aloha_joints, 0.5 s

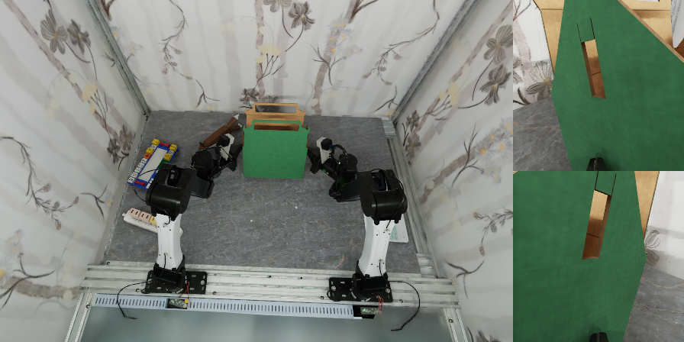R joints 7 124 52 70 -38 0, 489 -140 104, 71 70 -5, 70 -71 -3, 0. L joints -12 122 51 70 31 -1, 484 117 113, 73 -69 -4, -69 -73 2, 0. Camera -122 33 974, 50 2 -86, 4 -100 0
[-0.212, 2.126, 0.894, 1.225, 0.547, -0.019, 0.00, 0.122, 2.165, 0.905, 1.216, -0.660, -0.006, 0.00]

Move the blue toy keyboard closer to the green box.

[-0.176, 2.110, 0.882, 1.227, 0.553, -0.005, 0.00, 0.080, 2.146, 0.898, 1.232, -0.677, 0.003, 0.00]
